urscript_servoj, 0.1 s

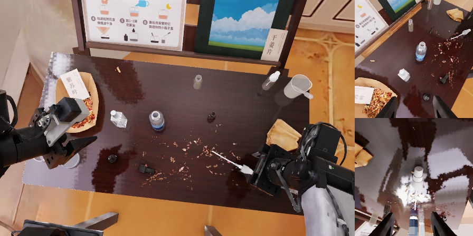R joints -15 83 55 -58 -20 94, 254 -233 78, 15 33 -93, -95 32 -4, 52. L joints 5 64 59 -54 37 44, 269 154 205, 45 -56 -69, -77 -64 2, 50. Camera 179 -53 760, 24 3 -97, 14 -99 0
servoj([-0.2635, 1.4425, 0.9554, -1.0071, -0.3478, 1.6393]) # right
rq_move(111) # right
servoj([0.0834, 1.1133, 1.0281, -0.9368, 0.6502, 0.7698]) # left
rq_move(118) # left

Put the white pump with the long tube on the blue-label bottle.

servoj([-0.2483, 1.4661, 0.9140, -0.9728, -0.3183, 1.6890]) # right
rq_move(112) # right
servoj([0.0834, 1.1133, 1.0281, -0.9351, 0.6509, 0.7698]) # left
